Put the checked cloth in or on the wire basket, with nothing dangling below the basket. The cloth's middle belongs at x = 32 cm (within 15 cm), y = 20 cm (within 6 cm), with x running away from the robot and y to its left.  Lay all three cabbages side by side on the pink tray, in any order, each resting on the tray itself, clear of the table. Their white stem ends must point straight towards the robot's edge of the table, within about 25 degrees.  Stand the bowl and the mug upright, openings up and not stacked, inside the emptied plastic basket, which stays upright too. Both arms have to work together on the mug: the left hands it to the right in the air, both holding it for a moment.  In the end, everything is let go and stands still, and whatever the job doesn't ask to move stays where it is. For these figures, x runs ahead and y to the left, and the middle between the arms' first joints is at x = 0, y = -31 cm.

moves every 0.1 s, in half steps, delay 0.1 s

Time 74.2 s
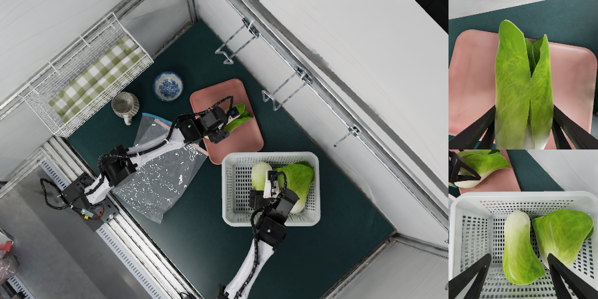C585 R530814243500588547600500500090 L490839305542587524550500413072

R483562511494506500500 L494504505
R484550524 L493504507
R488548528 L493504507
R492548521 L493504507
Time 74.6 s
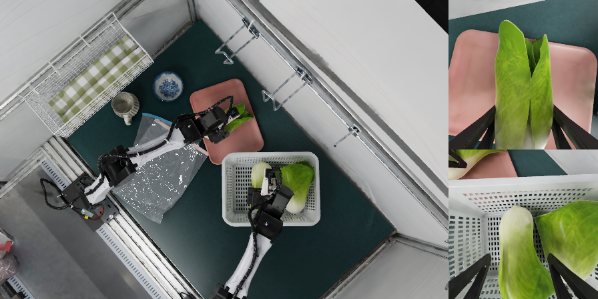C585 R529823245502589545600500497090 L490839305542587524550500413072

R488554517 L494504505
R488550514 L493504507
R485544514 L493504507
R484540512 L493504507
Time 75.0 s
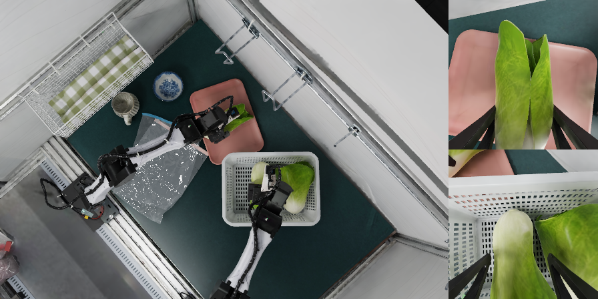C585 R530829248503589546600499496090 L490839305542587524550500413072

R484536509 L491504505
R483534508 L491504505
R484532507 L494504505
R484532507 L494504505
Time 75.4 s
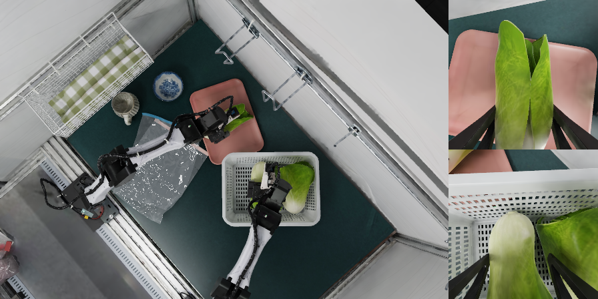C585 R530832250503589546600499496090 L490839305542587524550500413072

R486534505494500503500 L491504505
R486530502494500503500 L491504505
R487524501 L493504504
R490514501 L493504504
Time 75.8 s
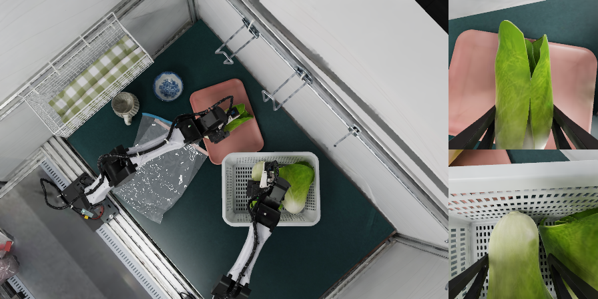C585 R530835250502589545600500496090 L490839305542587524550500413072

R489508502 L493504507
R489506502497498500460 L493504507
R489506502499498501460 L493504504
R490506501499498501460 L493504504
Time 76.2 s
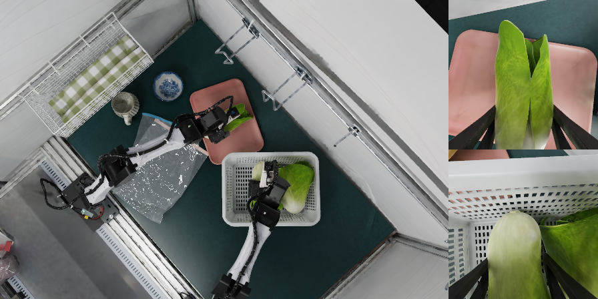C585 R529836250503590544600499496076 L490839305542587524550500413072

R492504500499498501460 L491504505
R492504500499498501460 L491504505
R492504500 L493504504
R492504500 L491504505
R494504500 L491504505
R494504500 L491504505
R496502498 L493504504
